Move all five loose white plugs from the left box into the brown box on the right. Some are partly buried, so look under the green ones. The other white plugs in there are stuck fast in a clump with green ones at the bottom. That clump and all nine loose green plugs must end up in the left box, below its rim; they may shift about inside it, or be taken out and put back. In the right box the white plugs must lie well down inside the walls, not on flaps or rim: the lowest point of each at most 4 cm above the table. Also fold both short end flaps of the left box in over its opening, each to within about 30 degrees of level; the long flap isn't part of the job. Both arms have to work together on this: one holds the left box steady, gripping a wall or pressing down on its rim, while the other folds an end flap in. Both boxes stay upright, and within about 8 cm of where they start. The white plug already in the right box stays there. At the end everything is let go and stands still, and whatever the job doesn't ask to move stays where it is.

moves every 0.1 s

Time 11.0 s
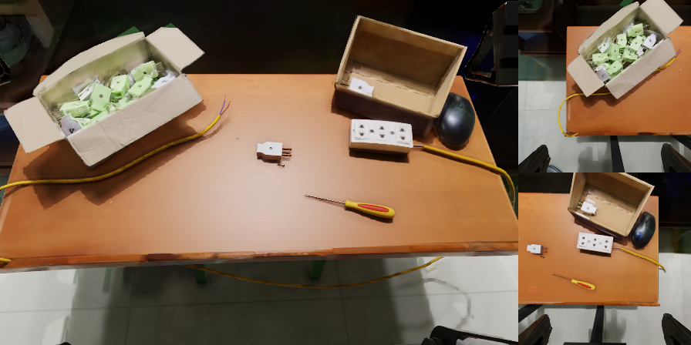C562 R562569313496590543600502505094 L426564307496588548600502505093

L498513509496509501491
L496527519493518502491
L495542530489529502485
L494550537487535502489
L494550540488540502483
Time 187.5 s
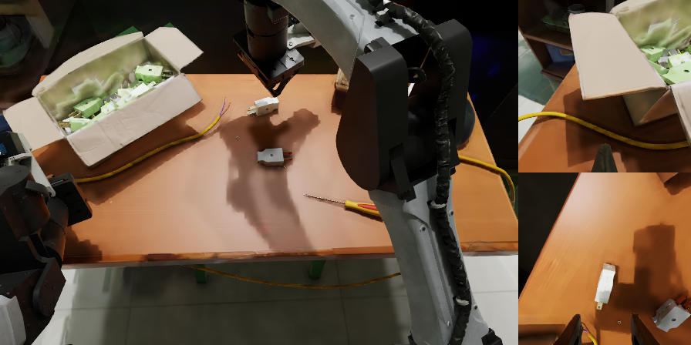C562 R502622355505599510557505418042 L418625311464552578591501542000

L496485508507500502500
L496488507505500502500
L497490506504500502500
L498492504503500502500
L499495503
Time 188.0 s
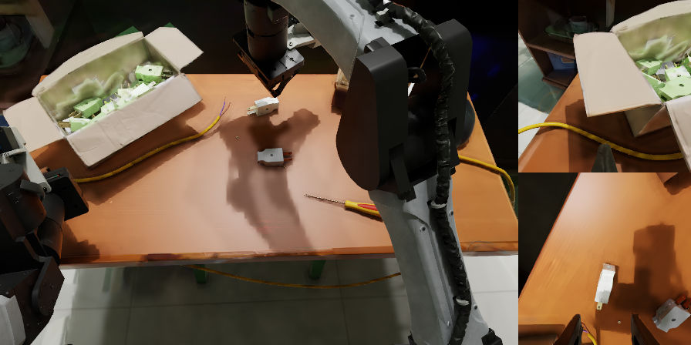C562 R502622354505599510557505418042 L417622312463547580591501542000

L499497502
hold
hold
hold
R498512500499510501494
R496526501497520502494
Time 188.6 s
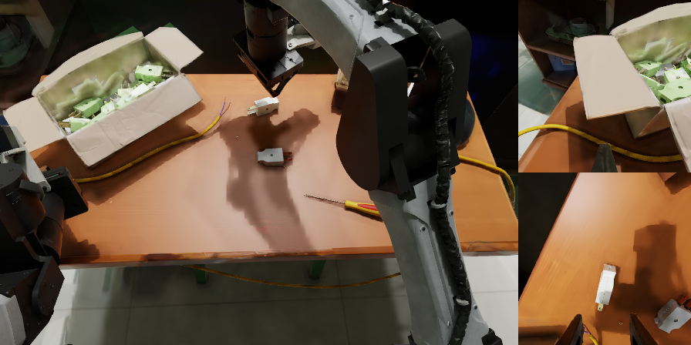C562 R502623355505599510554506416039 L417622313463547580591501542000

R496532501496522501495
R497534501496520501500
R497526501498514501500
R497517502500509502500
R497515502501505502500
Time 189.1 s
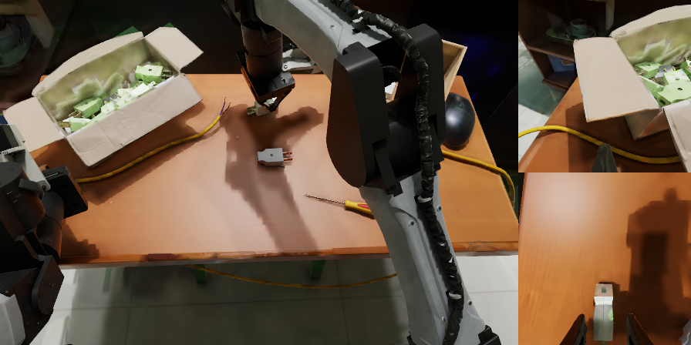C562 R502634355508600505538502407036 L417622313463546581591501542000

R498515502501503501500
R498510502
R498502503
R498500502
hold
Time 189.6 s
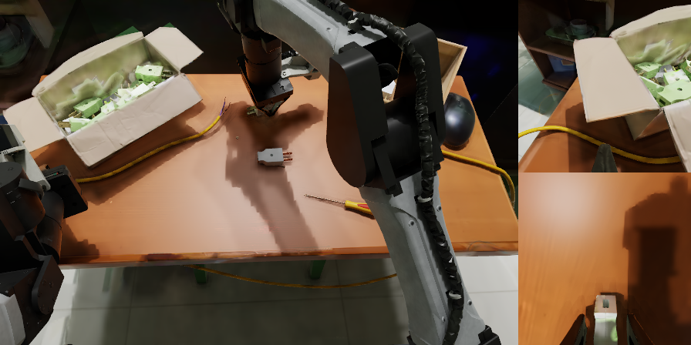C562 R502638355507600506537503407036 L417622313463546581591501542000

hold
hold
hold
hold
hold
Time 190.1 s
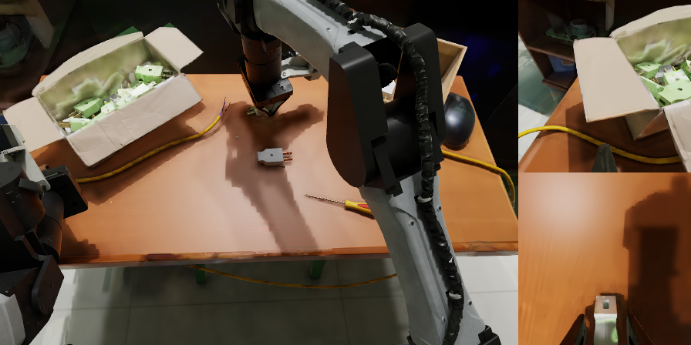C562 R502638355507600506536503407036 L417622313463546581591501542000

hold
hold
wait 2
R500498499500500501465
R500499499500500501465
R499498500500500501485
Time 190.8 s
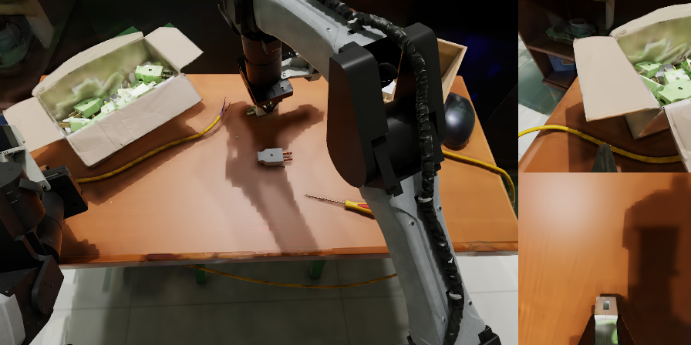C562 R502638355507600506536503407016 L417622313463547580591501542000

R499498500500500501485
R499498500500500501485
R500490500
R500483499
R500473499
R501465501503500501490
R506452502506500502490
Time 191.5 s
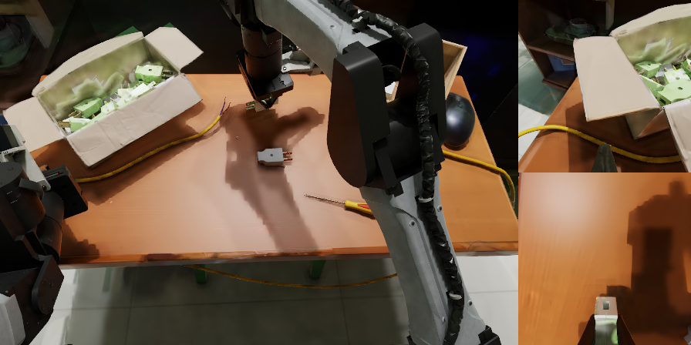C562 R502633355506600506536503407016 L417622313463547580591501542000

R511444499508500503490
R511443500509499503490
R512450501509499503490
R509471502505499501490
R507489500
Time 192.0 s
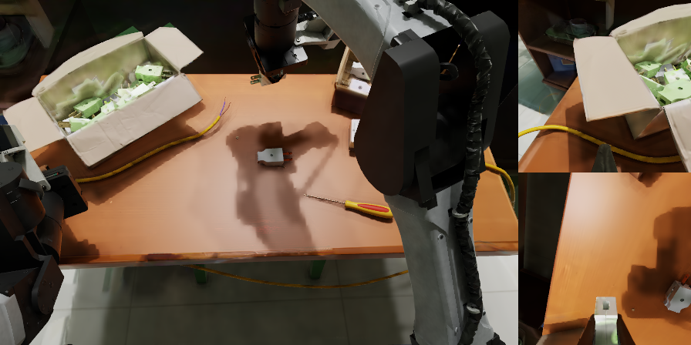C562 R504616355502599515534513407016 L417622313463547580591501542000

R504498501
R504498501
R504498502
R503498502
R503498502
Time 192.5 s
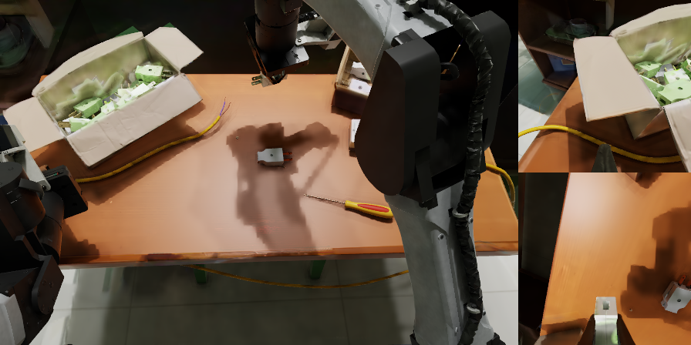C562 R504616354502599514535512407016 L417622313463547580591501542000

R502498502
R502498503
R501498503
R501498503
R500499502
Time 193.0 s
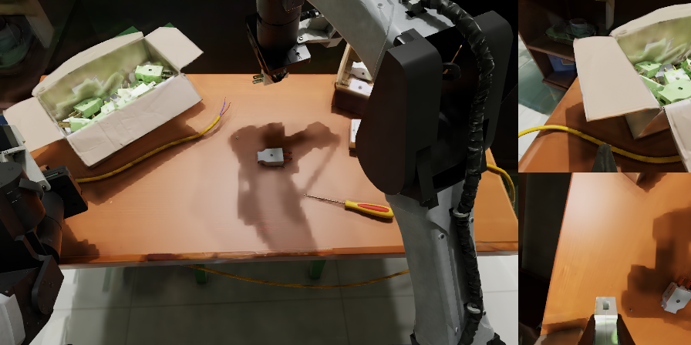C562 R505616355502599514536513407016 L417622313463547580591501542000

hold
hold
R518498508503492498490
R536495515504484497490
R559491523507475495490
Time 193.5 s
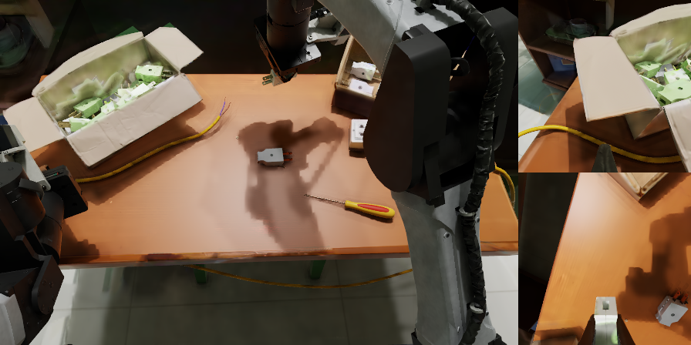C562 R511617356504599514543511410016 L417622313463547580591501542000

R572483530510468494490
R574480529513462493490
R571481526514458492490
R569489517513456491490
R568494514513455490490
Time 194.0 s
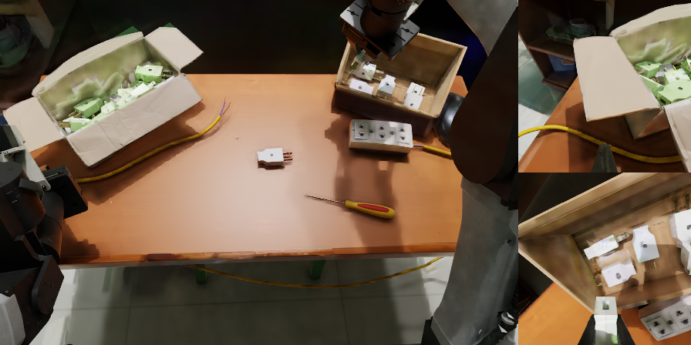C562 R543614363505597523571512431016 L417622313463547580591501542000

R558498511513458491490
R549498512513461492490
R529503513512468495490
R516509513511474497490
R501517512510482499490
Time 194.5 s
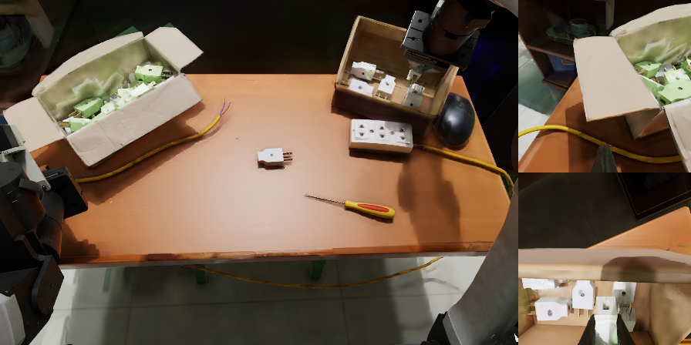C562 R567621363505595530593506464016 L417622313463547580591501542000

R494521510509488501490
R491519511509493502490
R490517512509495503490
R491509511507496503490
R492507506505497503490
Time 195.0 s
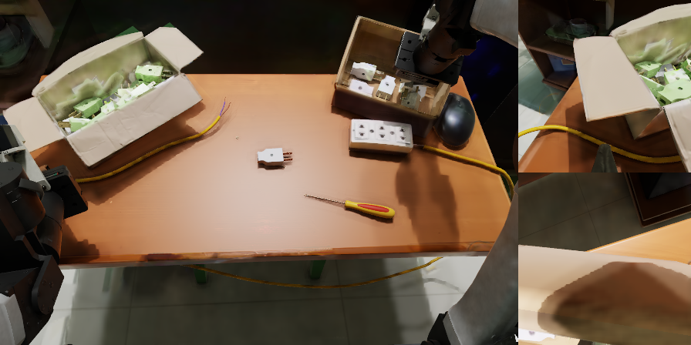C562 R567628364503594534595507471016 L417622313463547580591501542000

R493503506504498502514
R492502506504498503512
R493502504503498503510
R493502504503498503500
R494502503502498502500
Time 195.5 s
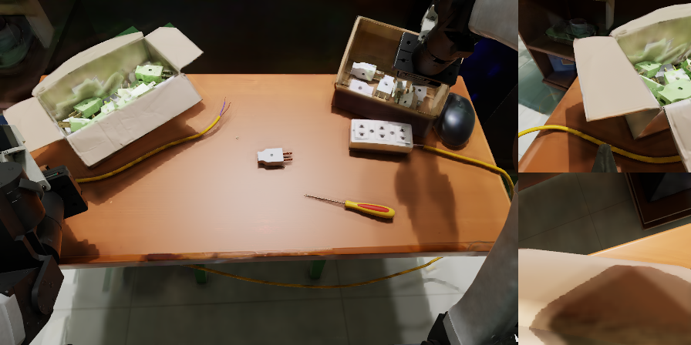C562 R566629365503593536596508472027 L417622313463547580591501542000

R495500502
R497499502
R498499500
hold
hold
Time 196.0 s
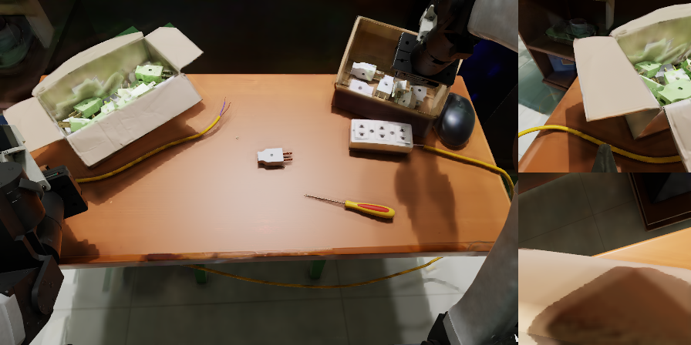C562 R566629365501593537596510473027 L417622313463547580591501542000

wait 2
R500482501
R501465501
R498453502
R494448502502499500500
R477458496502495501492
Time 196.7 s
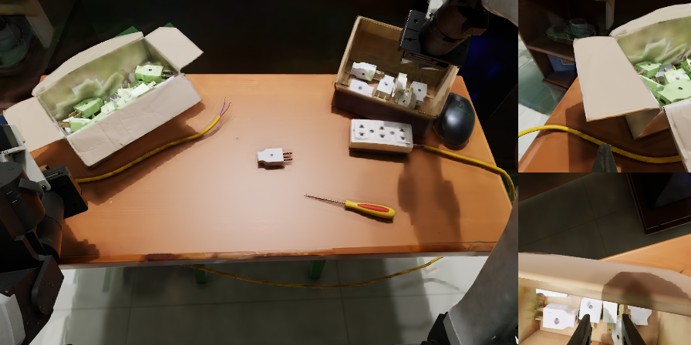C562 R565618367501592539596510474026 L417622313463547580591501542000

R461469490502490502492
R439476487503485503487
R426479486504481504491
R420481487505480504491
R420481491507480504495
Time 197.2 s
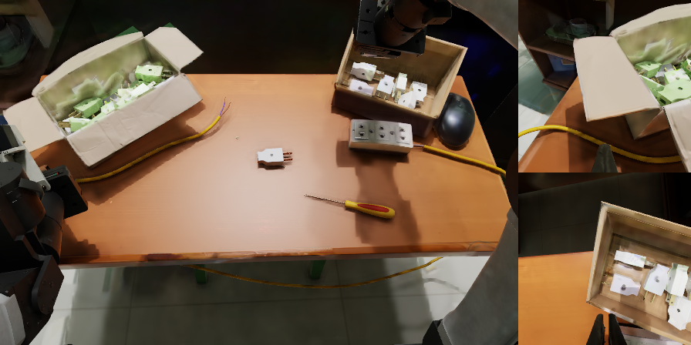C562 R542610363490590542599514494006 L417622313463547580591501542000

R421483501509481504494
R422485509511481504500
R422487518512482504500
R421489527513482504500
R419494532514482504500
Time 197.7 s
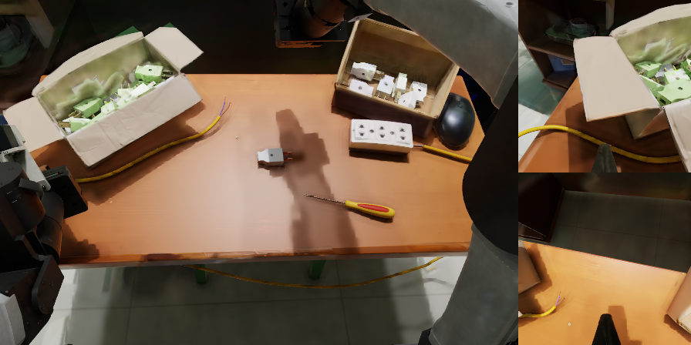C562 R506604364472583548595517525000 L417622313463547580591501542000

R419500531513482503500
R419500529514483502500
R419497530515483503500
R418496526516483503500
R418498522517483502500
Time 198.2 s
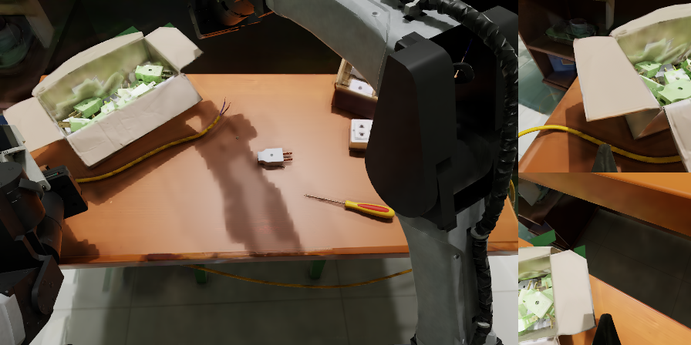C562 R473604373457574552585514551000 L417622313463547580591501542000

R417502510517484502500
R417506500518485501500
R424508494517487501500
R429506495518488501500
R448503501515492501500
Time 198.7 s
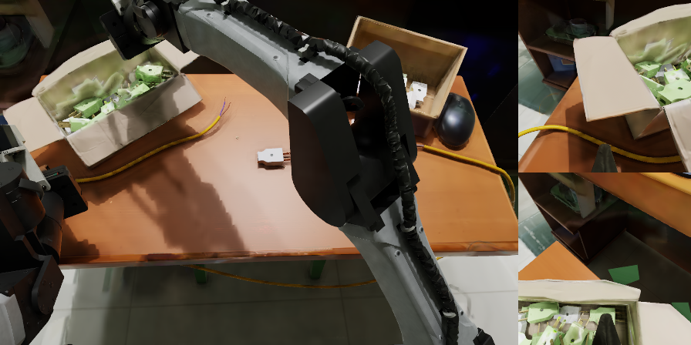C562 R443606368444564552571506570000 L417622313463547580591501542000

R464501506513496501500
R482500509509500501500
R493500512506502501500
R498501512504502501500
R498503511503502501500
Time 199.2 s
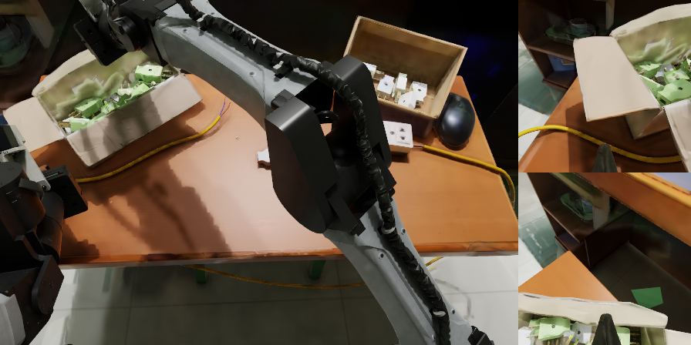C562 R433605367440559554567500574000 L417622313463547580591501542000

R498505510503502501500
R499506510502502501500
R499506508
R500504506
R501500504
